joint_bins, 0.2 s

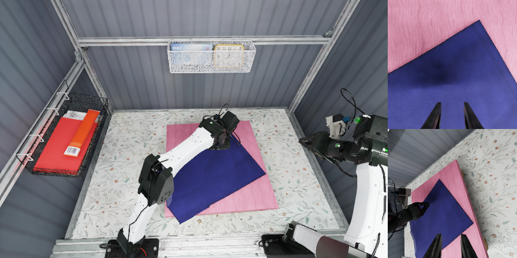R joints -26 66 88 -76 -35 11, 260 -324 336, 68 32 -66, -19 -79 -58, 24. L joints -47 126 123 -62 -12 -41, 382 -52 161, 43 -15 -89, -8 -99 13, 28. Camera -111 73 882, 63 -2 -78, -3 -100 0

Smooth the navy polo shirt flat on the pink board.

128 128 128 128 128 128 64 149 123 127 112 146 193 86
